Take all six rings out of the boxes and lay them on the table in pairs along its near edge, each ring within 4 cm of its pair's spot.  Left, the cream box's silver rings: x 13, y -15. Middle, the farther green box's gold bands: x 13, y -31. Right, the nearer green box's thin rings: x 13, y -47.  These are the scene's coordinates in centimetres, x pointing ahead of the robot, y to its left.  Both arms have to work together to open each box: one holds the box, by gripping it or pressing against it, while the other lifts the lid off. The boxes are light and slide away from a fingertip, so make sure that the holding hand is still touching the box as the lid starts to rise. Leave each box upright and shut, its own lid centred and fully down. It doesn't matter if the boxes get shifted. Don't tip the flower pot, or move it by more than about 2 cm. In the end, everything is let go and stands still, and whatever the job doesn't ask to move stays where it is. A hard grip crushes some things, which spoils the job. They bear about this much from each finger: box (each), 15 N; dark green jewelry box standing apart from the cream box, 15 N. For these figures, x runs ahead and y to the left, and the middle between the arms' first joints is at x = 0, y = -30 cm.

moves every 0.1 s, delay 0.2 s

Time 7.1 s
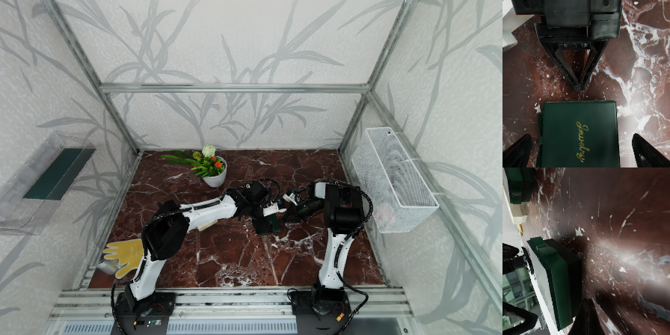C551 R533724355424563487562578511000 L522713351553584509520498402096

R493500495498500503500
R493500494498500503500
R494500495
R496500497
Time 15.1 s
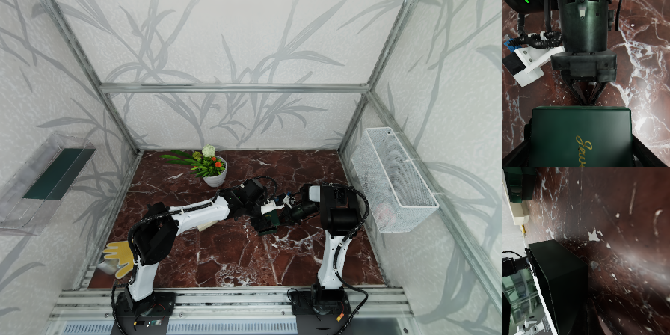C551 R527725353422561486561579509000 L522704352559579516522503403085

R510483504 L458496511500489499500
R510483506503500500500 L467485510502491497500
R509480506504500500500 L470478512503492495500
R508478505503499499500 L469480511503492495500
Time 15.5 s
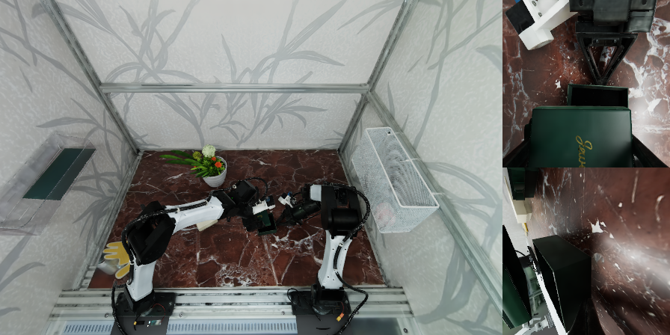C551 R528723352422560485560580507000 L511709354554582518529502404085

R507478505503499499500 L464486509502492497500
R506480505504499494514 L460489509501492497500
R506483503505500489506 L460488509502493497500
R506486503506500485500 L462488507502494497500
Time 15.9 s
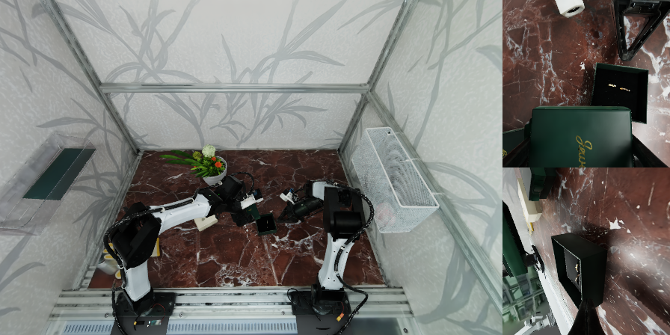C551 R529717353422560485560580508002 L500706359554581525538503407085

R502490502505501481500 L463488507502495496500
R498495500505501478505 L463488506502495496500
R499500500504501480505 L470490503501496496500
R498504501505502478505 L474490502501495497500
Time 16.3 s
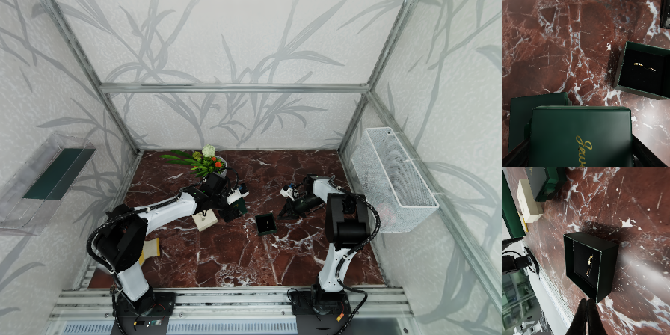C551 R528710353429569489568572513003 L486705363551581530547504412085

R498506503506504476500 L477491501501495497500
R495506502507504473500 L485493497501497497500
R494504504509504472500 L492494495501499497500
R495504507510505471506 L500494494
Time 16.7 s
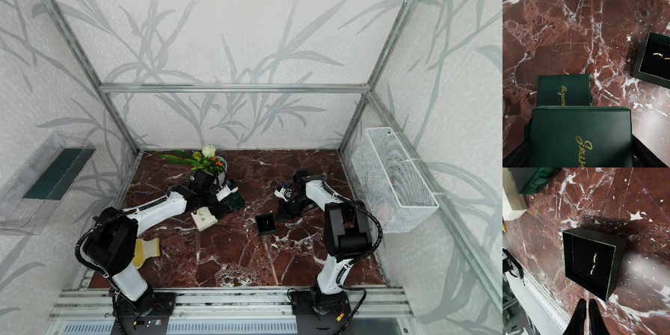C551 R525709350444582490580557517006 L476703366549580535554504416085

R497505508511506471506 L502495494501501497500
R498503510511506472505 L502494494501501497500
R499500514512506475500 L502494494501501497500
R501496518512507479500 L502494495
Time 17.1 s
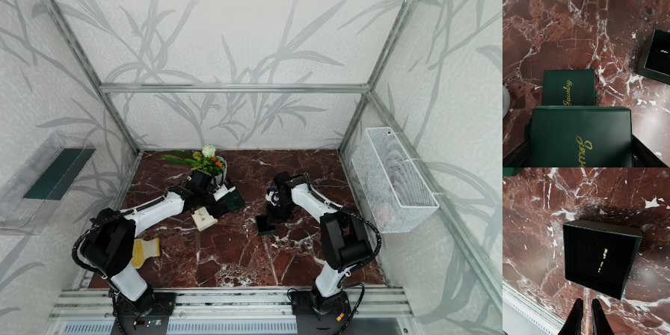C551 R520711345466594493591535521011 L474703366548580535555504416085

R504496519510506485500 L503495497
R504497516509506486500 L502498499
R503499513508505486500 L502501499
R499499511508504485500 L501502499
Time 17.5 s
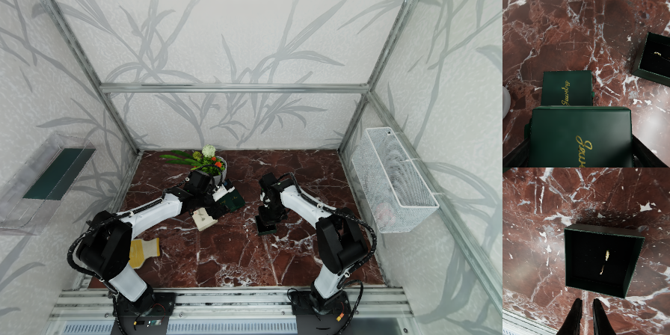C551 R518710346482598500596517522013 L474701365550579536554504416085

R497499511508503485500 L501502499
R501501513507504488500
R504503514505504491500
R506503514504504493500
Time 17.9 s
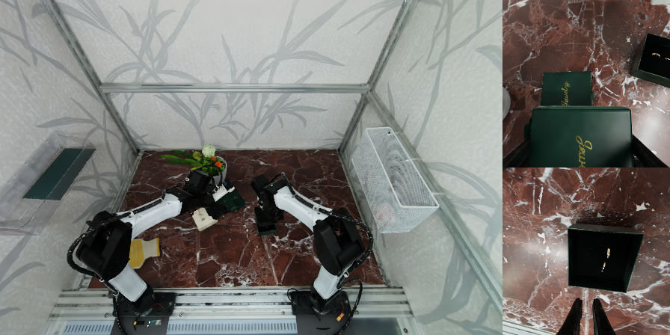C551 R516709345492600504597507522013 L475701365551578536554504416085

R505502514504503495500
R504502514504502496500
R503502514505502496500
R502502512504502497500
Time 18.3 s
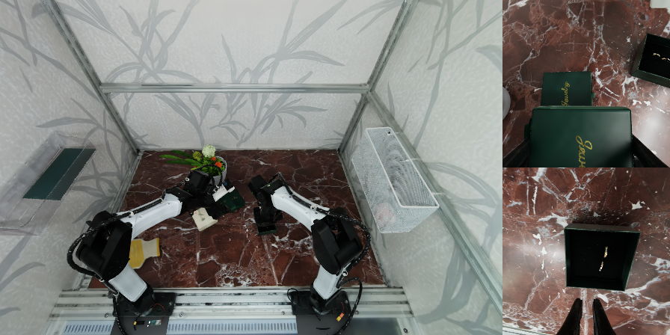C551 R516709345496600505598503520013 L475701365551578536554504416085

R501501509503501498500
R501500506
R499499504
R499500502
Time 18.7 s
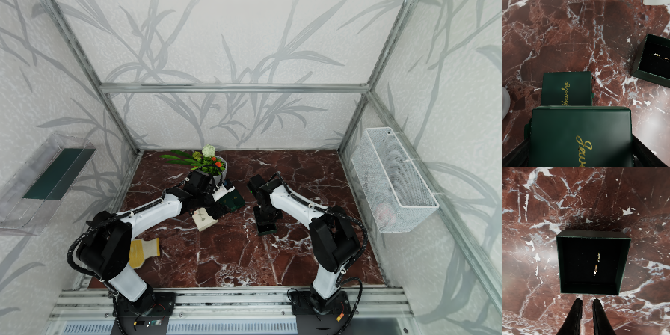C551 R517710347500600507598498519013 L475701365551578536554503416085

hold
hold
hold
hold
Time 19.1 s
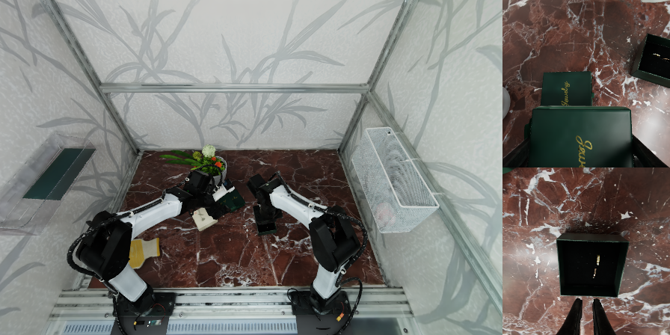C551 R517710348500600508598498519013 L475701365551578536554503416085

hold
R502509500499504500500
R505519501498509500500
R508528501496512500500
R511534499495514500500
R509532497496510500500
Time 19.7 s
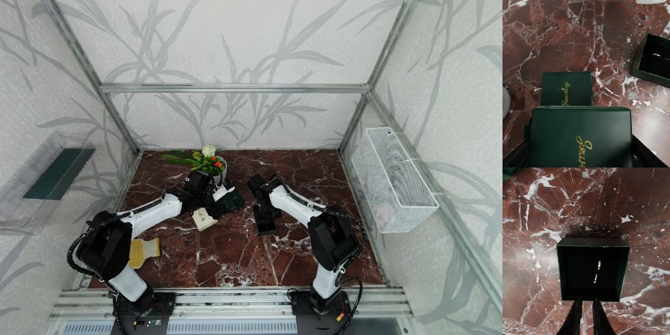C551 R517712349500600509599499516013 L475701365551578536554503416085

R504526497498506501500
R501520497499503501500
R500516498
R501512497
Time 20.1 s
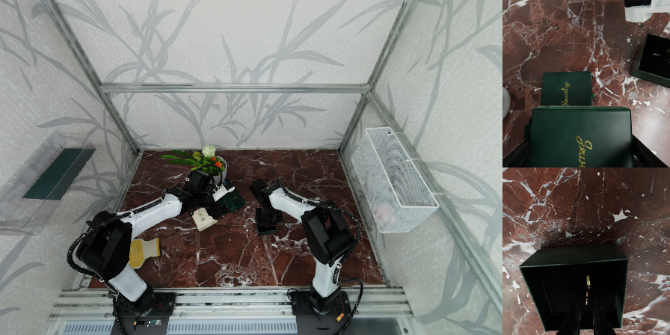C551 R519721350502600506600498507013 L475701365551578536554503416085

R502508495
R503506494
R503506493
R503506493
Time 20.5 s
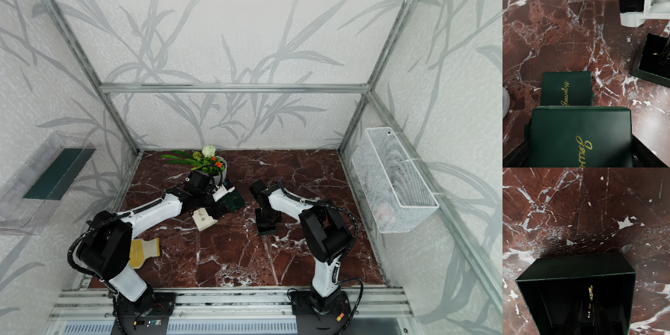C551 R519723351501600507600498507013 L475702365551578536554503416085

R504506493
R503505493
R504505493
R504505493498501500495
R504505493498501499495
R504505493498501499495
R504505493497501499495
R504505493497500499495
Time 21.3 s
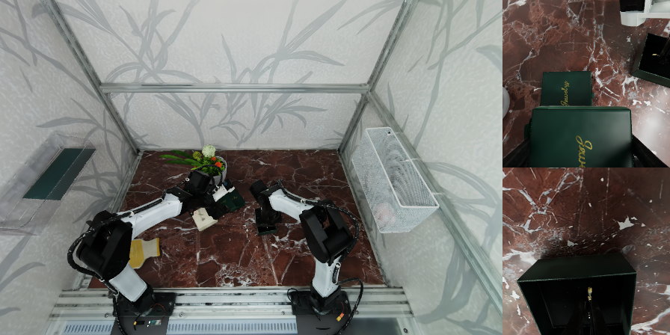C551 R519723351500600508600499506006 L475702365551578536554503416085

R503505493497500499500
R502505493497500499500
R503505493497500499500
R503505493497500499507
R503505494497499499500
R503505494497499499500
R502500494497499499500
R502496494497499499500
R502489494
R502482495
R502473495
R500464499
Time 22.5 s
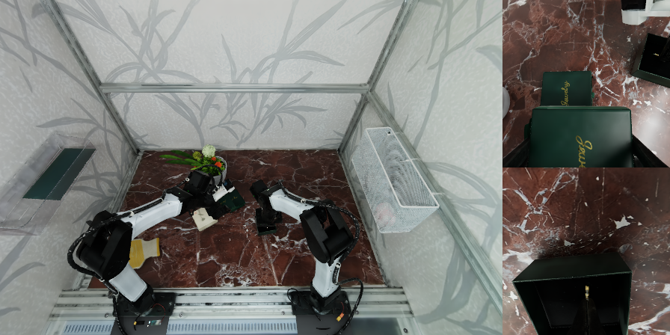C551 R519723350501600507600499505001 L475702365550579536554503416085

R498457503
R498454504503500502500
R499462502503500501500
R500473500
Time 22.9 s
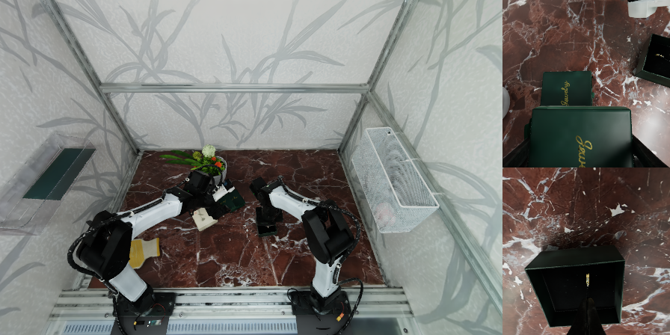C551 R520717349502600503600498505001 L475702365550579536554503416085

R500481500
R500484501
R498484503503499501500
R498483504504499502500
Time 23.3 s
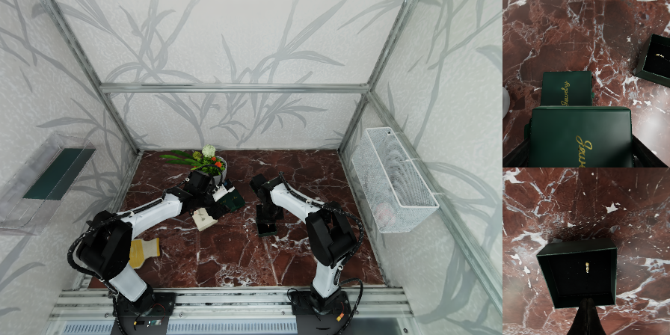C551 R520713348502600502600498505001 L475702365550579536554503416085

R498485504504499502500
R498488504503499501500
R499494502
hold
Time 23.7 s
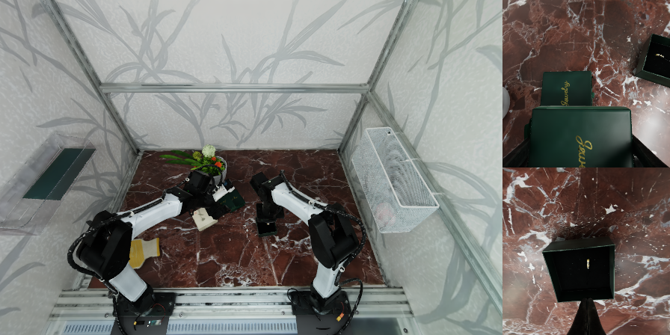C551 R520710349501600505600499505001 L475702365550579536554503416085

R501503500
R501503500
R501503500
R501503500
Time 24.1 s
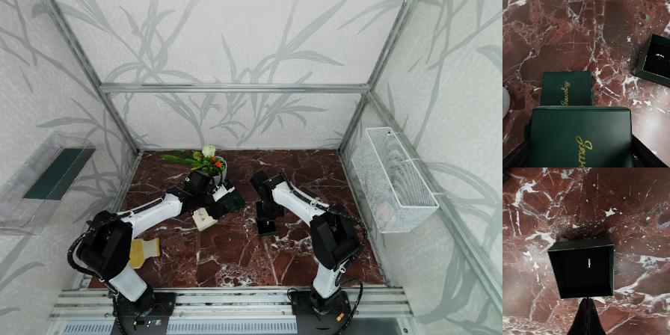C551 R519708350501600506600499505001 L475702365550579536554503416085

R501503500
R500503500
R500503499
R500503500
R500503500
R501501489499499508500
R502499478499497516500
R503496464499497522500
R500487461501496526500
R493485470503496524500
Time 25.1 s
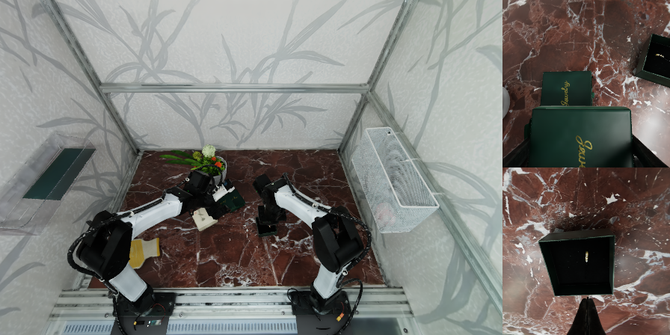C551 R522711344497600502600503506001 L475702365550579536554503416085

R491490469503496523500
R493496466501496524500
R495498467501496522500
R495500468501496523500
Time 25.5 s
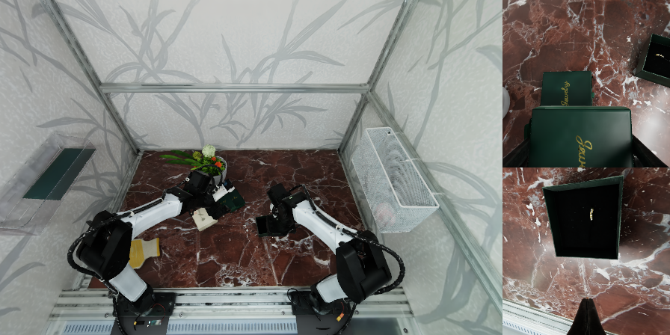C551 R524709332477597502597523509001 L475702365550579536554503416085

R492504468502495524500
R493506470501496522500
R492510474502496521500
R490511483503496519500
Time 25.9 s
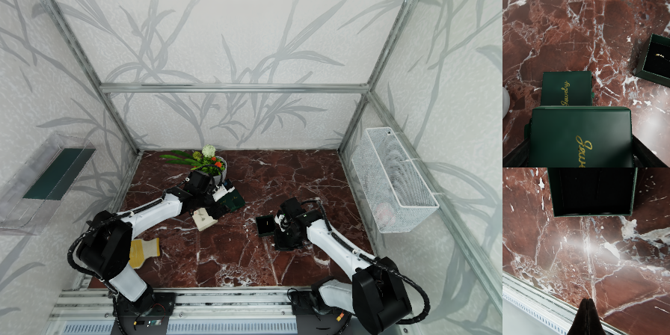C551 R526711320461592499591539510001 L475702365550579536554503416085

R491514486503496517500
R491508492504497514500
R491506498505497512500
R491504502505498509500
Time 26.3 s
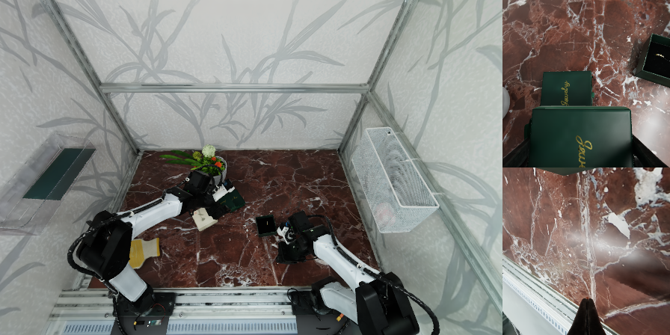C551 R526718312450586496586550510001 L475702365550579536554503416085

R492506503504499508500
R493506502503499506500
R493506501502499506500
R494503502502499505500
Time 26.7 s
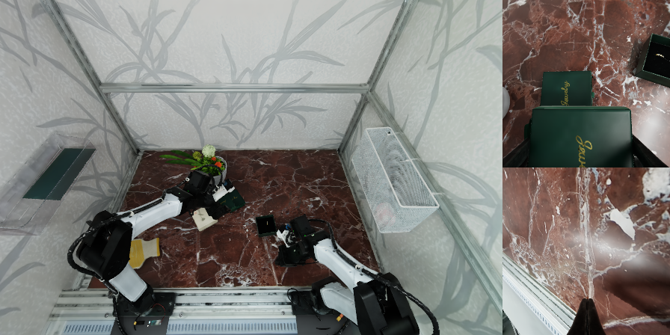C551 R525721311446584498583554512001 L475702365550579536554503416085

R494503502502499505500
R494504501502499505500
R494505500502499505500
R494502500502499505500
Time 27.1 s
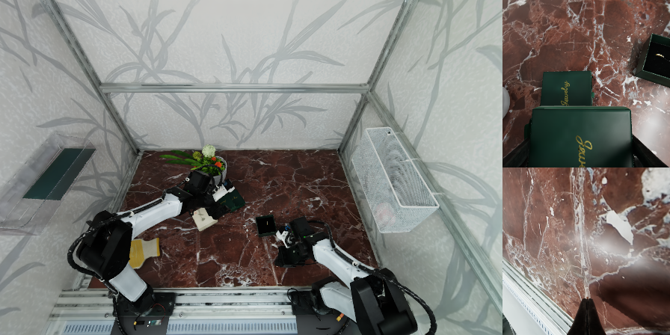C551 R525723311446584498583554513001 L475702365550579536554503416085

R496501500501499504500
R497501499501500503500
R497501499
R498501499501500502516
